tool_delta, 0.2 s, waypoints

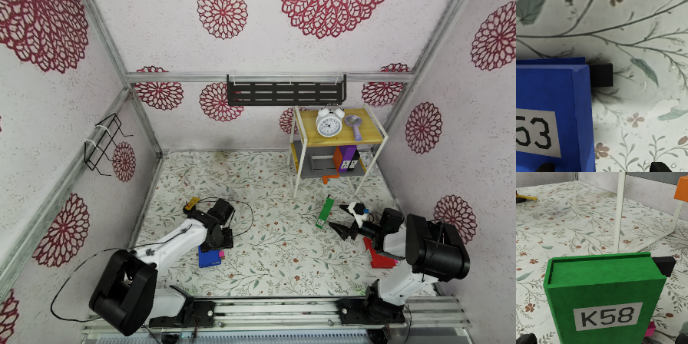R 310 792 437, -77 22 60, 61 -3 79, 92. L -139 818 331, 4 99 15, 99 -6 15, 58. Camera 880, 0 77 64, 100 0 0

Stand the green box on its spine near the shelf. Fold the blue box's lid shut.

R498499498500500501501 L511511520497507495501
